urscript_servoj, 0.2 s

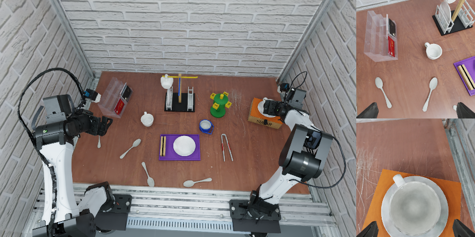R joints -20 100 66 -11 -11 -10, 453 -439 127, 70 -6 -71, -9 -100 -1, 83. L joints 18 55 69 -63 24 27, 251 312 290, 68 -21 -70, -30 -95 -1, 84. Camera -150 -5 932, 54 3 -84, 4 -100 -1
servoj([-0.3554, 1.7484, 1.1444, -0.1927, -0.1959, -0.1800]) # right
rq_move(31) # right
servoj([0.3165, 0.9581, 1.2013, -1.1081, 0.4179, 0.4660]) # left
rq_move(27) # left

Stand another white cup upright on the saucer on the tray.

servoj([-0.3648, 1.7994, 1.1652, -0.1646, -0.2321, -0.2202]) # right
rq_move(29) # right
